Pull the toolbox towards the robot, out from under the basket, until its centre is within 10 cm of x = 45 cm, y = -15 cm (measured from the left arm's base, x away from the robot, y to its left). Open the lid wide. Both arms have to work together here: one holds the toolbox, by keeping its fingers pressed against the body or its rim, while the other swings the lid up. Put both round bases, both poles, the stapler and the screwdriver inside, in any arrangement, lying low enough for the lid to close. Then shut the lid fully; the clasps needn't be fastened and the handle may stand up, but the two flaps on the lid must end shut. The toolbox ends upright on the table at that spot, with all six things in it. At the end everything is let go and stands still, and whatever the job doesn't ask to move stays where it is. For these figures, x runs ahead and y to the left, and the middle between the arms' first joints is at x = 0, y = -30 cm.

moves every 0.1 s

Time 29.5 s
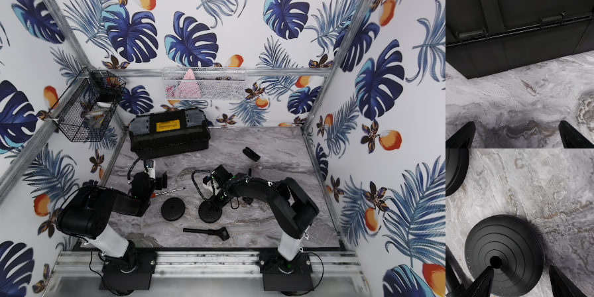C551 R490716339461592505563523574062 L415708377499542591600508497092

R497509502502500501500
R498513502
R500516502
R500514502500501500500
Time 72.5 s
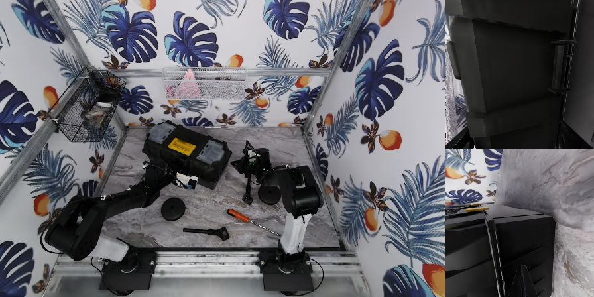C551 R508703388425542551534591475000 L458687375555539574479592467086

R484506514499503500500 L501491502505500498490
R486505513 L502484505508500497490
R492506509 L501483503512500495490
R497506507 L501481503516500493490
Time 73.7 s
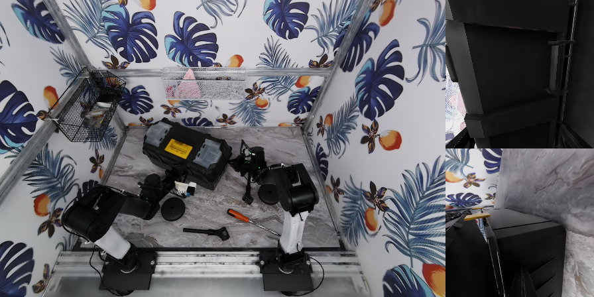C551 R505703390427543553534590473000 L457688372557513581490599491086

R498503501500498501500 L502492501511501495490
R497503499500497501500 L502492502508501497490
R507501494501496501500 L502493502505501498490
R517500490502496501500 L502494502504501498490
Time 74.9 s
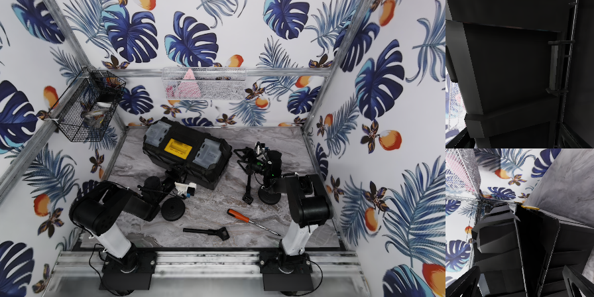C551 R514684384421516559523597504091 L457688372557508582492600496086

R498463496519498507500 L503494503
R494480500513498505500 L503494503
R494492500507498503500 L503494503
R497501501502499502500 L503494503
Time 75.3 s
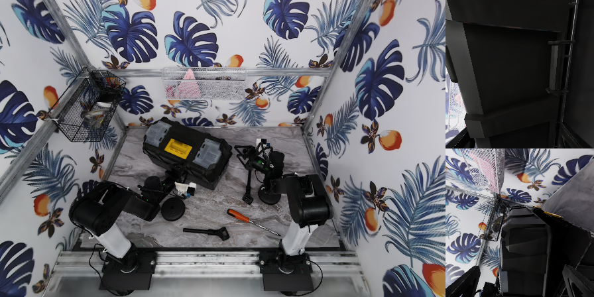C551 R514675384420501559517596521091 L457688372557508582492600495086

R498503500 L503494503
R498504500 L502494502
R498505500 L502494502
R499505500 L501495502
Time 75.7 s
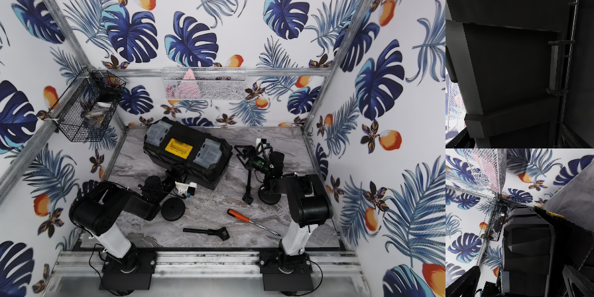C551 R514674384419500559516596522091 L457688373557509582492600495086

R499505501 L501494502
R499505501 L501495501
R499505501 L501494501
R499506501 L501494501
R499505501 L501494501
R499505500 L501494501
R499504500 L501495501
R499504500 L501495501
R495509506497501501500 L501496501502501499490
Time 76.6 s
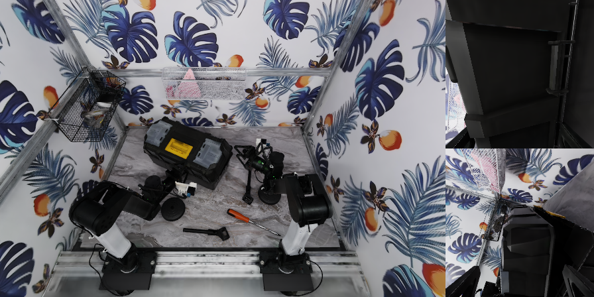C551 R513675384419500559516596522091 L457688373557509582492600495086

R491514512495503502500 L500497500501500499490
R481512517496503502500 L500498500
R476504519498503501500 L500499499
R476497518502502501500
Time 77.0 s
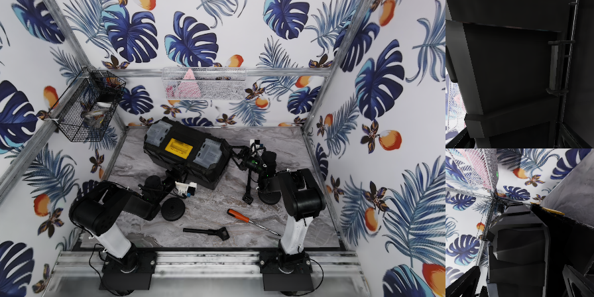C551 R506678387418502558515597518091 L457688373557509582492600495086

R478496517503502500500 L500500498500500500490
R488498511503503498500 L500500498500500500514
R495497506504503497500 L500501498500500500508
R500493502505503496500 L499503499499499499506
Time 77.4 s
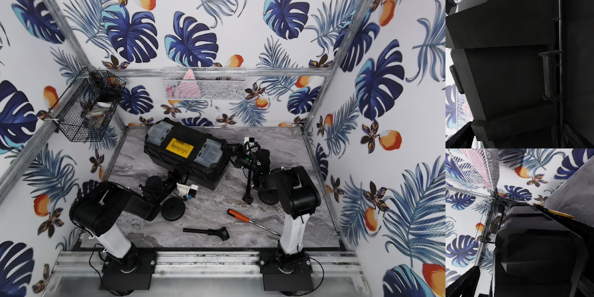C551 R501678389419502558516597519091 L460688371560508579483599502092

R500487500508502497500 L491507504493495493500
R499486499508501498500 L482513498487490491500
R500484499507501499500 L475519491482487490500
R500484499507501499500 L470523481477484492500
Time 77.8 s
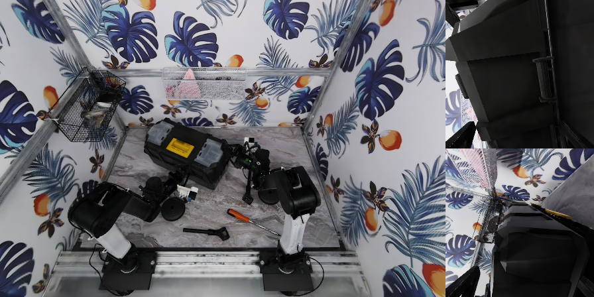C551 R501679389419503559518596520091 L460688369561510578479598504092

R501484499506501500500 L465526474473482493500
R501484499506501500500 L461526475471481493500
R501484499506501500500 L458530478467482494500
R501485499506501500500 L446527491466479488500
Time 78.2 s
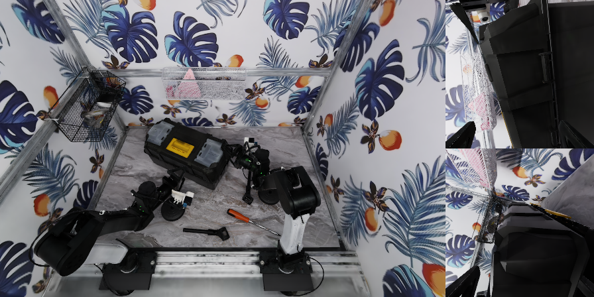C551 R501679389419503559518596520091 L455682361558515580478597498092

R501485500506501501500 L437522500465477482500
R501485500505501501500 L429529513462472472460
R501485500505501501500 L433531519461472463460
R502486500505501501500 L442534523463472456477
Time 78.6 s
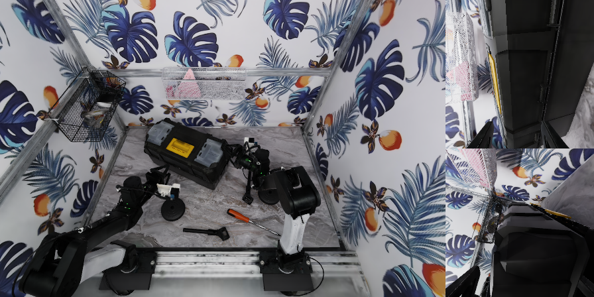C551 R501679389419503559518596520091 L436682366544523587493597478052

R502486500505501501500 L448534523465472451500
R502486500505501501500 L452533523468473446500
R502487500504501501500 L452526524472472443500
R502487500504501501500 L450519526475471439500
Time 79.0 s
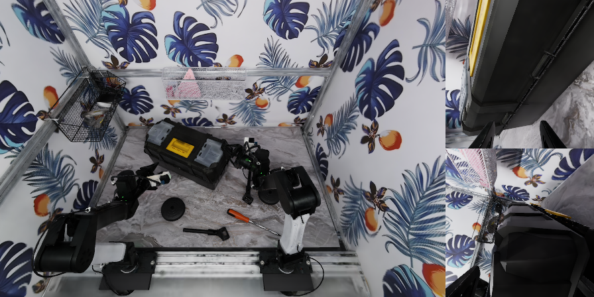C551 R501679389419503559518596520091 L423691374536530588532585458051

R502488500504501501500 L449514527478472437500
R502488500504501501500 L447515528479473435500
R503488501503501502500 L447519527479475434500
R503488501503501502500 L450524527478478434500
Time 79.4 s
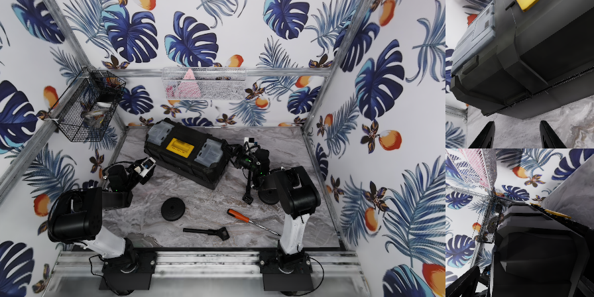C551 R501679389419503559518596519091 L409694384533527590572554457051

R503489501503501502500 L453527526478481435500
R502489501503500501500 L454527528480485440500
R502489501503500501500 L454526529480488444500
R503490501503501501500 L456523528482493451500
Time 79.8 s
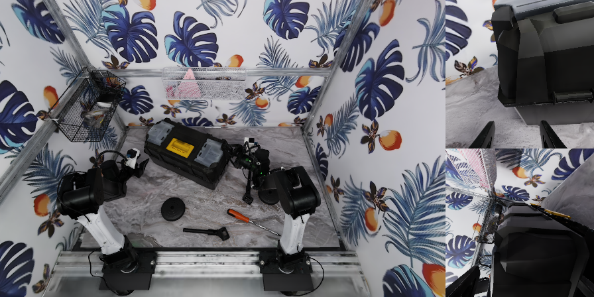C551 R501679389419503559518597519092 L396700396538522590590516459051

R502490501503501502500 L458521526482496456500
R502490501503501502500 L467522526482501462500
R503490501503501502500 L474527526481504466500
R503491501503501501500 L490532524480507470500
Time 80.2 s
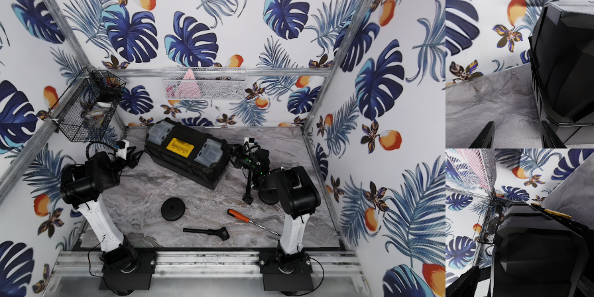C551 R501679390419503559517597518092 L388700409550515586586501450051

R503491501503500501500 L500535522479508474500
R503491501503500501500 L508536514478507477500
R502492501503500502500 L511536509478506479500
R502492501 L510533500478504481500
